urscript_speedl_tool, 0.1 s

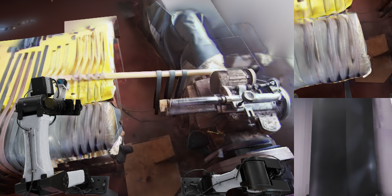R 570 1012 90, 64 77 -1, 13 -12 -98, 66. L -361 660 388, 2 88 48, 100 0 -3, 95. Camera 974, -2 83 55, 100 2 0

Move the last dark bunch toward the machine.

speedl(in_tool([0.000, 0.000, 0.000, 0.03, 0.00, 0.02]), a=5) # right
rq_move(78) # right
speedl(in_tool([0.000, 0.000, 0.000, 0.00, 0.00, 0.00]), a=5) # left
rq_move(0) # left
